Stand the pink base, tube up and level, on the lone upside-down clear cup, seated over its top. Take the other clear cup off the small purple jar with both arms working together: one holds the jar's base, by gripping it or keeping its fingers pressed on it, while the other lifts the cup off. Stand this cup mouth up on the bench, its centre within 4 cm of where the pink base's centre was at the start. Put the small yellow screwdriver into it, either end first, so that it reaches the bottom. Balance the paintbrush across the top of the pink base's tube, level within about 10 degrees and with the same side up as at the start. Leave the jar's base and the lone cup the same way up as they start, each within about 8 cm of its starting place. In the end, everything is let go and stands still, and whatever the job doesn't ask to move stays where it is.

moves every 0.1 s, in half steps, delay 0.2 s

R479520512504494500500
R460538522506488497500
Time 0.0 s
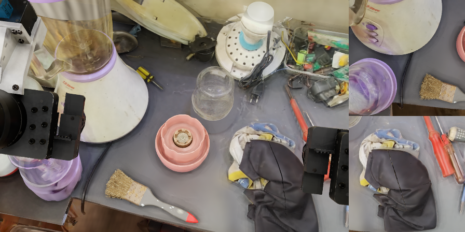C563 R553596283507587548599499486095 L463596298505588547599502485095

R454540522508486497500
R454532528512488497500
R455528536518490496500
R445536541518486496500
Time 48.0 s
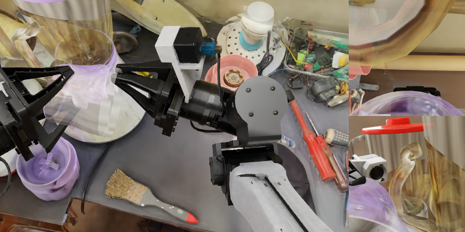C563 R482598315405487530529509595012 L470599310576516564516401506080

R493514511486504503492
R495512508486502503492
R497510508486502503493 L502496498
R497508506488502503493 L502496496
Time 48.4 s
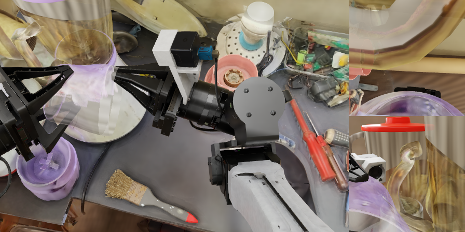C563 R482599316406487530530506595008 L469599310575516564515401508080

R497506506488502503493 L504496496
R498506504490502503493 L504494496504504502500
R500506504490502503493 L506494496504504502500
R500506504490502503493 L506494496504504502500
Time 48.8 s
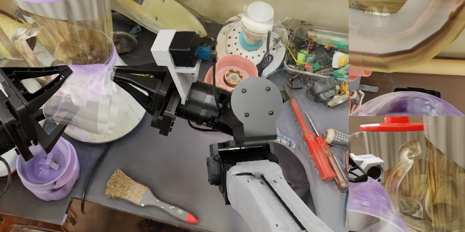C563 R481599316406487531530506595008 L469600311574517565515401509080

R500504504490502503493 L506494496506504501500
R500504504492502501493 L506494496506504501500
R500504504492502501493 L506494496506504501500
R502504504492502501493 L506494496506504501500
R502504504492502501493 L506494496506504501500
R502504504492502501493 L506494496506504501500
R502504504492502501493 L506494496506504501500
R502502502492500501493 L506494496506504501500
R502502502494502501493 L506492496506504501500
L506492496506504501500
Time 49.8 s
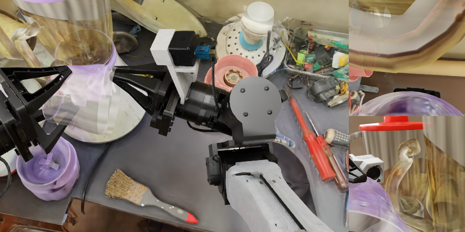C563 R481600316406487531530508595008 L469600311574517565515402509080

L506492496506504501500
L506492496506504501516
L506492496506504501516
R504490502512502499495 L502500498498500498510
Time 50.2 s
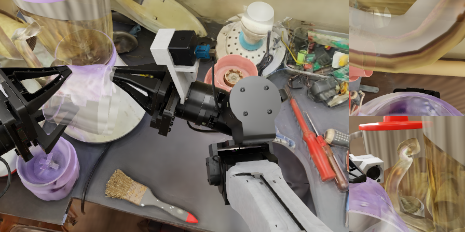C563 R481601316406488531529513595007 L469599310575517564516401507082

R505474488540498495500 L494510503485494493500
R502470482547494492500 L492510505481492492500
R502470480549494492496 L492510505481492492500
R500470480547494492496 L475506494483490491500
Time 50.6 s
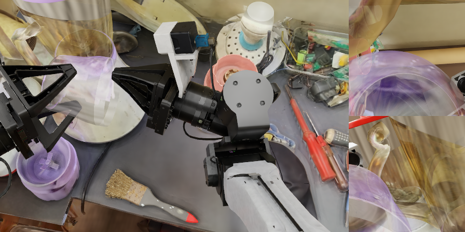C563 R481604319407492536532533589005 L470598309577514562520402498094

R498474480544492492496 L458502481486490495500
R498478482538494493496 L452496474490492497500
R499482486530496495496 L449492472496494500500
R520500500519496486496 L462500475
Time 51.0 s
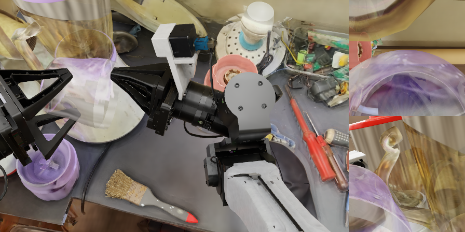C563 R481602317406490534531523592005 L468598307577515562516401504094

R541520513510496477496 L466510475494498499500
R550532520501496470496 L473502470492494501500
R542534519497494468496 L477488464492488505500
R525532508493492468496 L485490471492490505500
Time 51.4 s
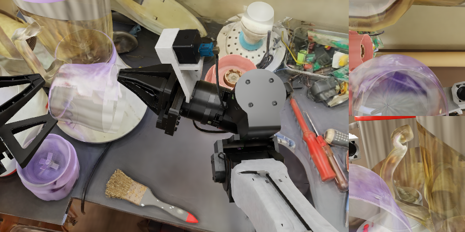C563 R485603318405493531530510595005 L462596304575515564517401504094

R518528498493490468496 L492496481494494503500
R513528491491490469496 L495502490494496503500
R513528485491490469496 L492504497494496503500
R517538485489490467496 L490504499494496503500
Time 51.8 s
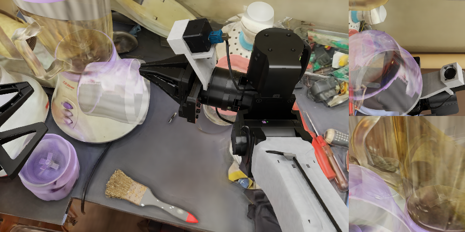C563 R490607323405507531531503595005 L461594300574516566517402505094

R519550486485492463496 L490504501496496502500
R521568490482492455496 L490504501496496502500
R521580488478492452496 L492508503494496503500
R521580482477492448496 L494508503
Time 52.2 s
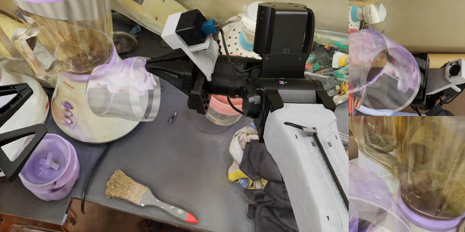C563 R493607324407522529528493596005 L461594299573517566517402505094

R518576476477492446496 L496506502
R518570474479492446496 L496504502
R520566478481492445496
R514566479481490445496
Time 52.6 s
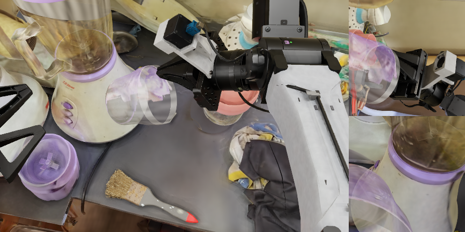C563 R497615327414543528525489596005 L460594299572518567519402507094

R514566479481490445496
R514566479481492447496
R518564478481494445496
R518560480483494445496
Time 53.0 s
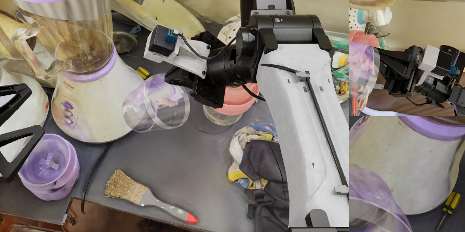C563 R501623328431568525518482597005 L460595299572519567519402508094

R519558482485494445496
R519556482485496445496
R519556482485496443496
R519554482485496443496
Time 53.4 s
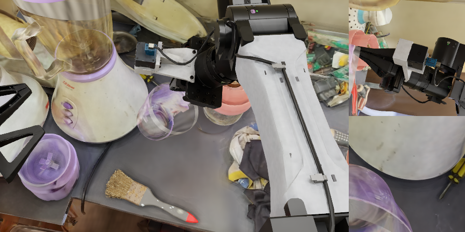C563 R503630329450584523510479597004 L460595299572519567518402508094

R521552482485496443496
R520548480487498443496
R522542480487498443496
R520540478488498453496
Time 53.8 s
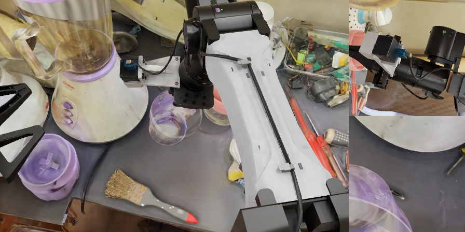C563 R504637330473594521502478598004 L460595300572519567518402508094

R518540478489500463496
R518532478488502475496
R514534477487504483496
R510540475485502489496
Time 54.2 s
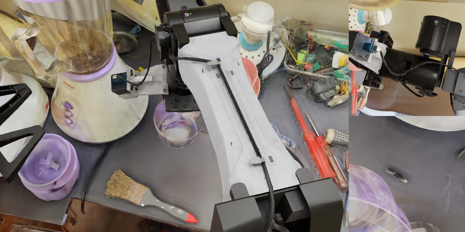C563 R505641330492597521495478597004 L460595300572519567518402508094

R504544474485502491496
R502546474485502493496
R502544476485502493496
R500542476488502495496
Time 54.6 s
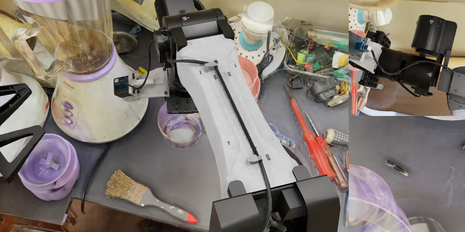C563 R506643330496598522495478597004 L460595300572519567518402508094

R500536476488502495496
R500532474486500495496
R500520476488502495496
R500520476488502495496
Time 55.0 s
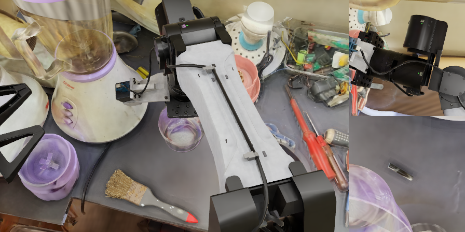C563 R507647330496598521495478598004 L460595300572519567518402508094

R500520474486502495496
R500520474486502495496
R500520474486502495496
R502514478488502497496
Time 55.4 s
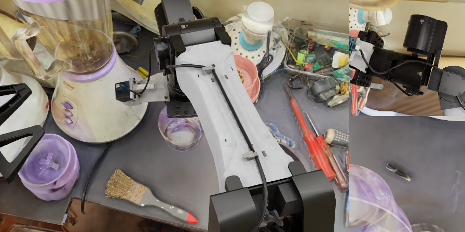C563 R506647330497598521495479598004 L460595300572519567518402508094

R503506486494500497496
R503500492
hold
hold
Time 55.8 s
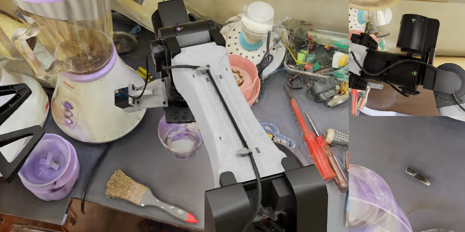C563 R506649327499599516495484599004 L460595300572519567518402508094

hold
hold
hold
R498496502
R498496502
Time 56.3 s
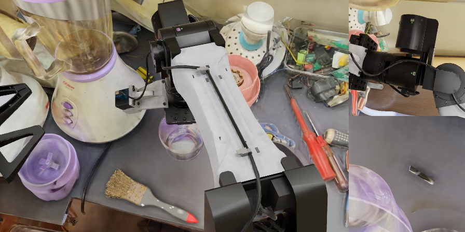C563 R507650327499599515495485599004 L460595300572519567518402508094

R500496502
R500502502
R500508502
R498510504
R498514504
R499514506
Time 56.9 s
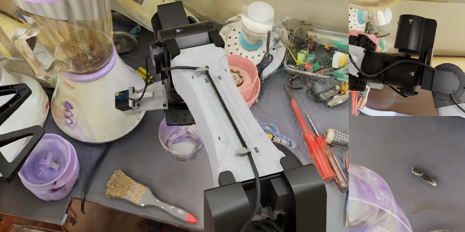C563 R507650326499599515495485599004 L460595300572519567518402508094

R499514506
R499514506500500502532
R499514506500500502532
R499512506500500502523
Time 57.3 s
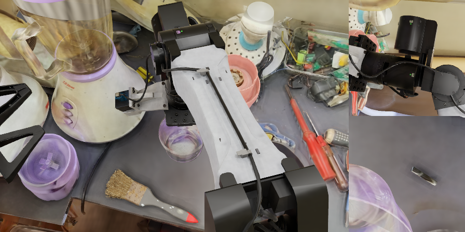C563 R507650326499599516495484599008 L460595300572519567518402508094

R498510504
R500510502
R500510502
R500496500
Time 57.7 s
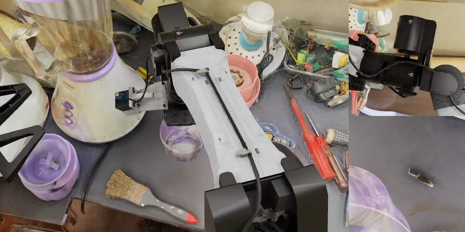C563 R506651327499599517495483598035 L460595300572519567518402508094

R500484500
R500472500
R500462500
R500448500
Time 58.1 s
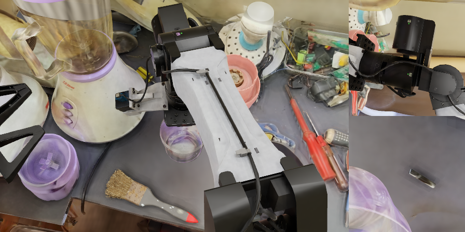C563 R507651327499599516495484599035 L460595300572519567518402508094

R500442496
R504444496496506504500
R505456494495510508500
R507466491494520519500
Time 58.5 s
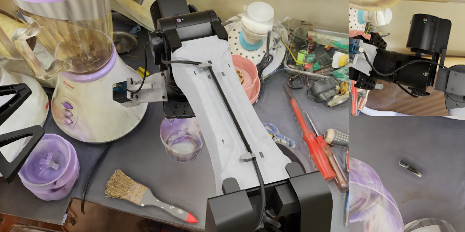C563 R506643328498598518495482598035 L460595300572519567518402508094

R505470494492530529500
R511466507497538534496
R510454519503542536500
R505452534507544536494
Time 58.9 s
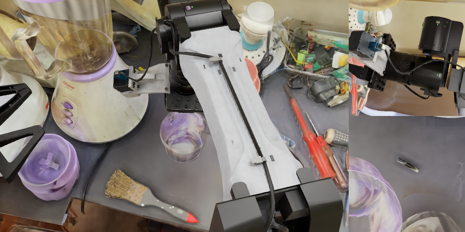C563 R507639328493598517505484599035 L460595300572519567518402508094

R500450546507544536500
R489462561505546536495
R482482568501546534500
R467514565493546535500
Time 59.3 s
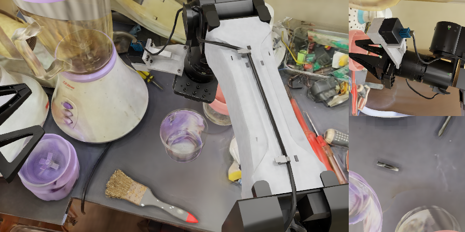C563 R509634333482596523528483595028 L460595300572519567518402508094

R457530560489546535500
R465520539490534527500
R466518529496530524500
R464514525502526520500
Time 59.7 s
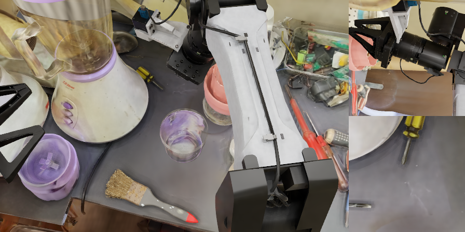C563 R506637344474593525549490587026 L460595300572519567518402508094

R460516525506524520500
R460506527509520517500
R463492531513516515500
R470478529517514513500
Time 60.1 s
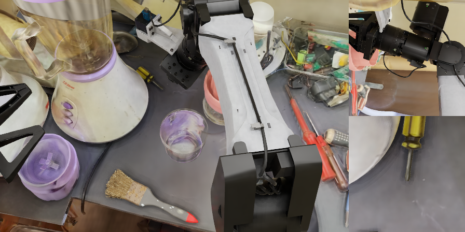C563 R503646345471593523560499580026 L460595300572519567518402508094

R474474524517510511500
R477476516515508509500
R477464518519508508500
R480458520519508508500
